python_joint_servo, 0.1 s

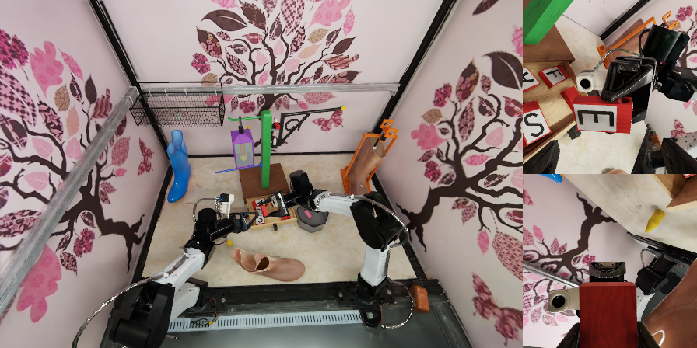R joints 31 110 64 9 -68 109, 287 54 169, -23 94 -23, -75 -33 -58, 41. L joints -17 62 16 32 41 -44, 258 109 183, 51 -84 -19, -44 -44 78, 89. Camera -137 84 911, 64 -3 -77, -4 -100 0
right.servo_j([0.549, 1.913, 1.123, 0.159, -1.187, 1.910])
right.gripper.move(0.041)
left.servo_j([-0.293, 1.087, 0.286, 0.559, 0.721, -0.769])
left.gripper.move(0.089)

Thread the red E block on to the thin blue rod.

right.servo_j([0.540, 1.904, 1.113, 0.198, -1.239, 1.947])
right.gripper.move(0.000)
left.servo_j([-0.293, 1.093, 0.288, 0.572, 0.730, -0.769])
left.gripper.move(0.090)
